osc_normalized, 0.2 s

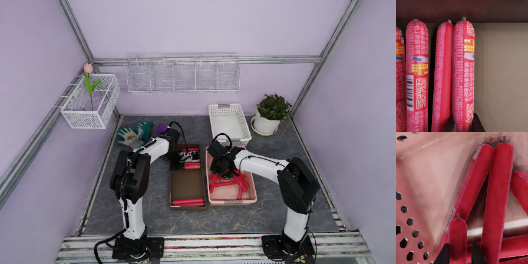R 312 -40 39, 25 12 -96, -34 -92 -21, 23. L 353 136 23, 2 -35 -94, -100 -5 0, 16. Camera -113 67 870, 64 -1 -77, -2 -100 0

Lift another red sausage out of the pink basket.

[0.000, 0.000, 0.000, 0.004, -0.006, 0.001, 0.52, 0.000, 0.000, 0.000, 0.000, 0.000, 0.000, 0.80]
